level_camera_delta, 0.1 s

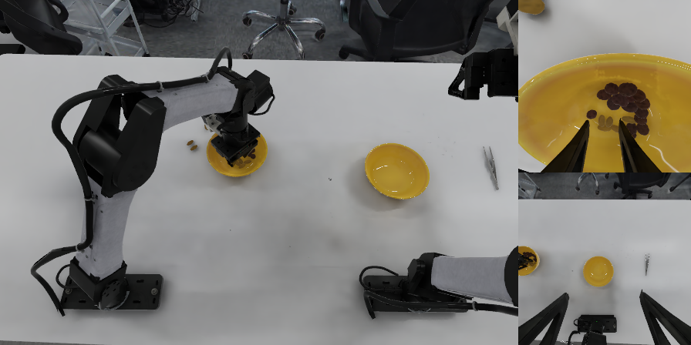R 361 392 355, -1 88 47, 100 1 -1, 92. L -60 691 402, -3 100 -3, 72 4 69, 36. Camera 715, -1 89 46, 100 1 0

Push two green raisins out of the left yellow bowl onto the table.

R500500500500500500501 L503488503503500497499
